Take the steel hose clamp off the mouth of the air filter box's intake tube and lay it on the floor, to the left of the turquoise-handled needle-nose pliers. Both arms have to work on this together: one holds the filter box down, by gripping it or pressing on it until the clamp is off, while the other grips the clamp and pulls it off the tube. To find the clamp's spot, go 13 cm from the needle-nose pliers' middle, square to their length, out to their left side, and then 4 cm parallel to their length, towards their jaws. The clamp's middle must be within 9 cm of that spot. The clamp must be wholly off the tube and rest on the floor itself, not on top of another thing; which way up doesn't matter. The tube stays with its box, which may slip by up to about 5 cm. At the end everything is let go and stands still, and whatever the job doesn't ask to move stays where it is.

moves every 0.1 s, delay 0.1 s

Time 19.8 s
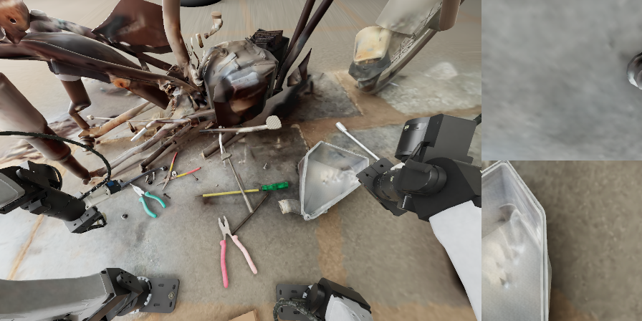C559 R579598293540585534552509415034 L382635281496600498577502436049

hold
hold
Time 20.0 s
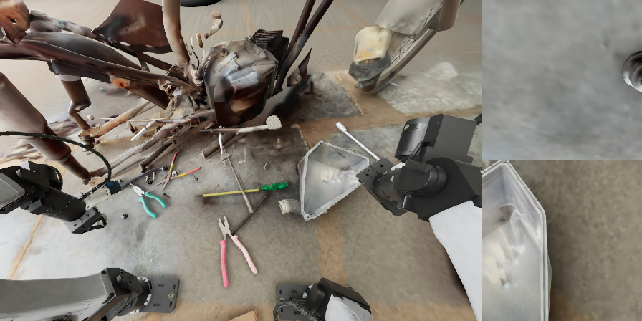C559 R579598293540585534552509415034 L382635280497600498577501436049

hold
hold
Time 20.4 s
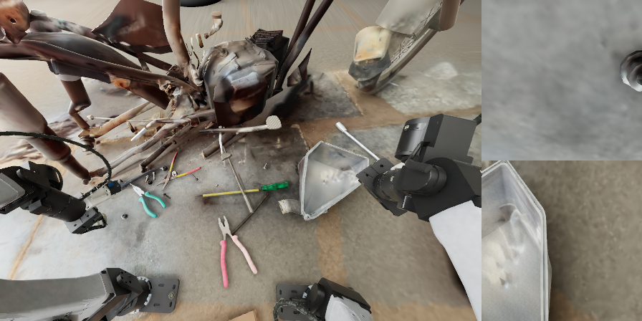C559 R579598293540585534552509415034 L382635280497600498577501436053

L500500501500500500512
hold
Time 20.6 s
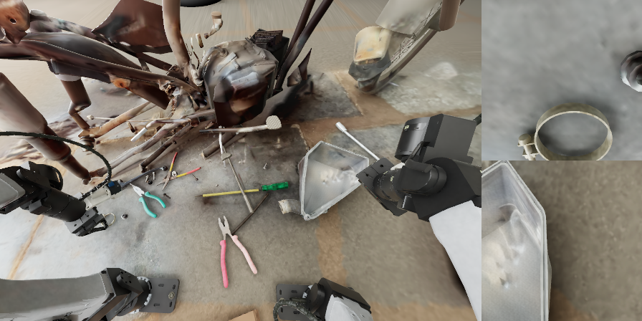C559 R579598293540585534552509415034 L382635280497600497577501436067

hold
hold
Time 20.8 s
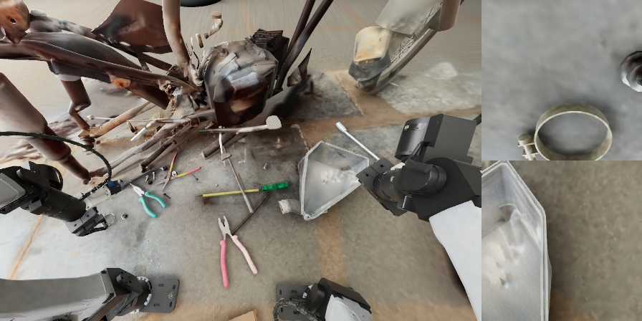C559 R579598293540585534552509415034 L382635280497600497577501436067

L500488501502500499500
L500476500503500498500
L502457500506500496500
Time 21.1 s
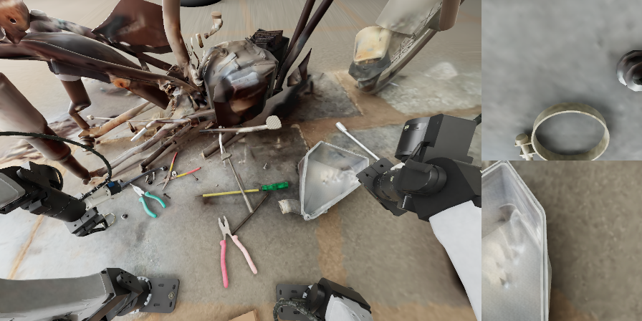C559 R579598293540585534552509415034 L382634280498600497577499436067

L504442500509500496500
L510434496511500494500
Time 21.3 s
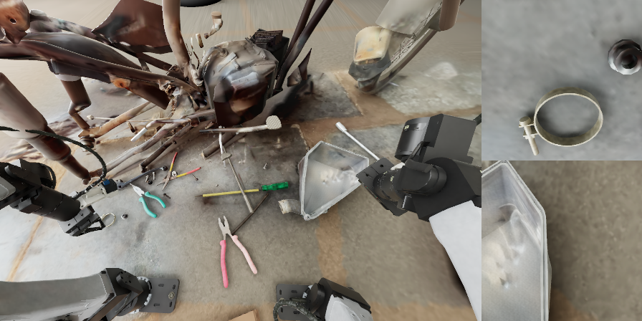C559 R579598293540585534552509415034 L382629280499600499578500437067

L517434491510501492500
L518455491506501492500
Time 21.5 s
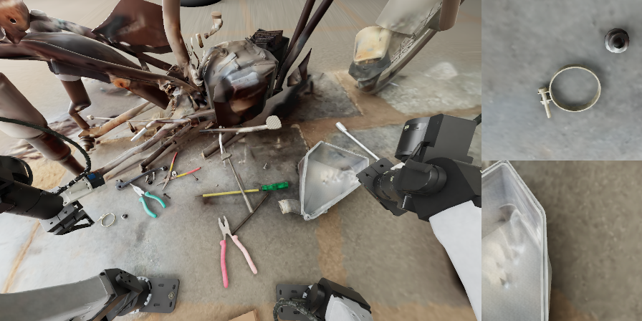C559 R579598293540585534552509415034 L382618280500600505578503438067

L516475493503502494500
L512491496501502495500
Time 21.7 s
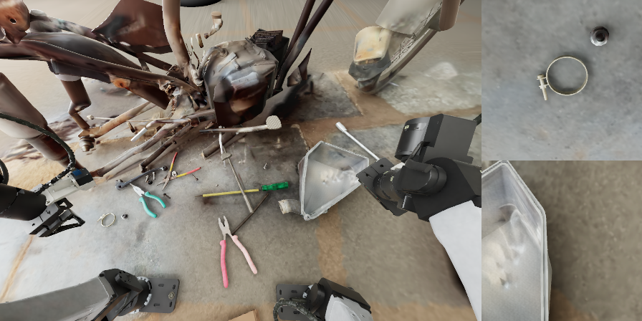C559 R579598293540585534552509415034 L383612279503600507578503438067

L507494499502501497500
L503494501
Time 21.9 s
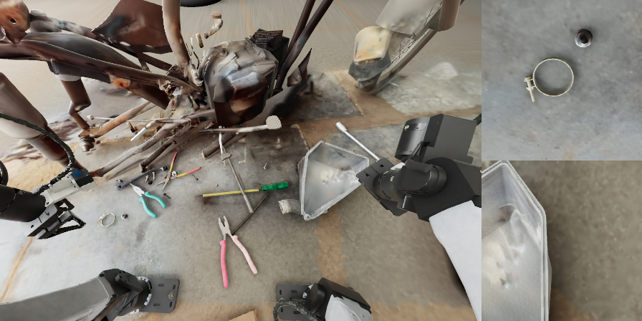C559 R579598293540585534552509415034 L385611278505600506578500437067

L501494502503500500500
L500495502503500501500
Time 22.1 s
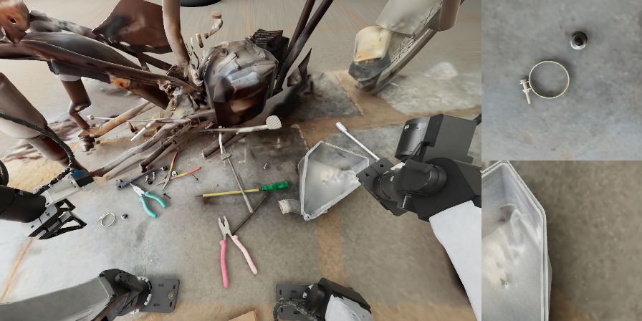C559 R579598293540585534552509415034 L386611278507600506578499437067

L499495502
L499496502
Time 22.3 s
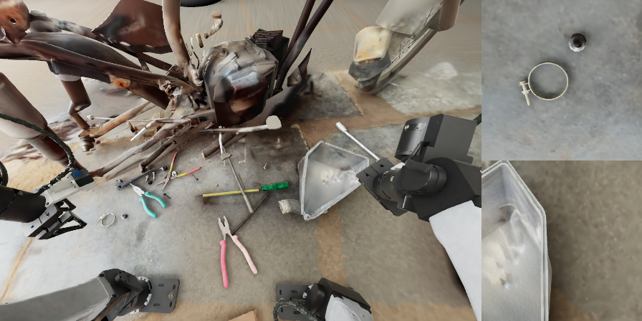C559 R579598293540585534552509415034 L386611278507600507577499437067

L498497501
L498499501
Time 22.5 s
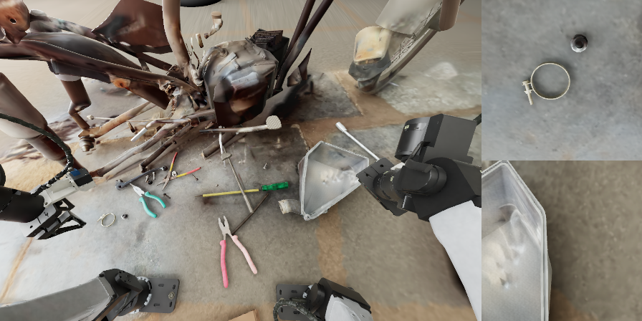C559 R579598293540585534552509415034 L386610278506599508577500437067

hold
hold
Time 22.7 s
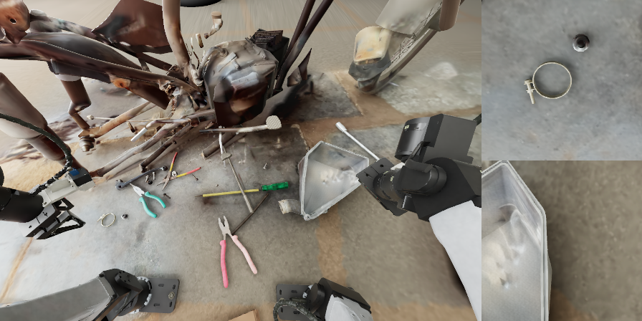C559 R579598293540585534552509415034 L386610278506599509578501437067

hold
hold
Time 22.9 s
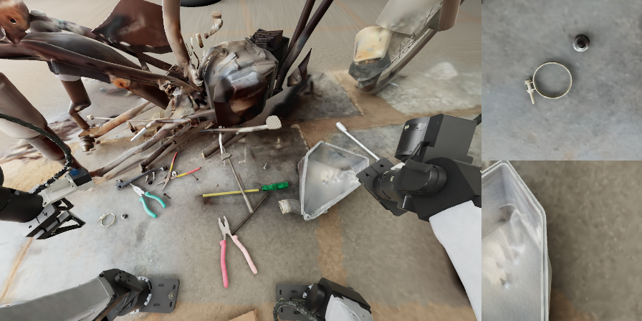C559 R579598293540585534552509415034 L386610278506599509578501437067

hold
hold
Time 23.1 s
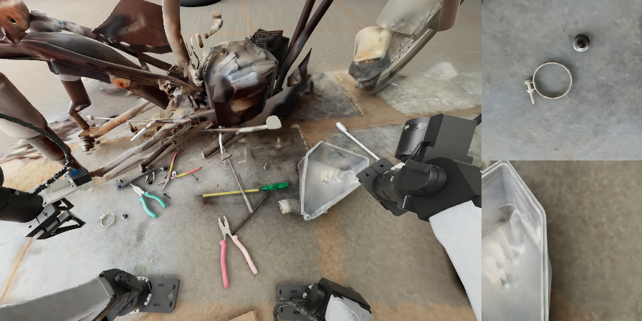C559 R579598293540585534552509415034 L386610278506599509578501437067

hold
hold
